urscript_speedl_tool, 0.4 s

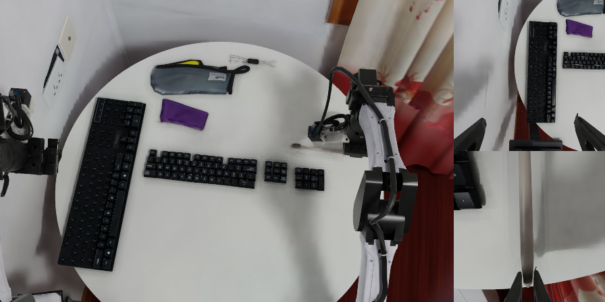R 306 1251 574, 4 100 -1, 11 1 99, 10. L -365 973 444, 7 89 45, 100 -3 -9, 92. Camera 1291, 0 91 42, 100 0 0

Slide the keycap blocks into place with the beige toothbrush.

speedl(in_tool([0.001, 0.005, 0.047, 0.00, 0.00, 0.00]), a=5) # right
rq_move(241) # right
speedl(in_tool([0.000, 0.000, 0.000, 0.00, 0.00, 0.00]), a=5) # left
rq_move(0) # left
